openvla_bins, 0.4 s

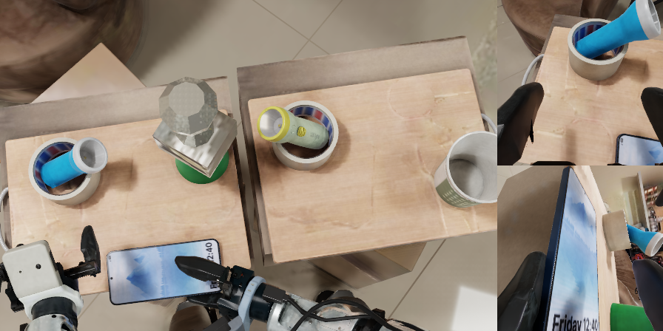R -87 152 879, -93 -26 26, -5 -60 -80, 61. L -245 95 814, -25 -67 70, 96 -28 7, 75. Camera 920, 0 -24 -97

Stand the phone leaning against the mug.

127 125 124 128 127 129 0 128 128 128 128 128 128 254
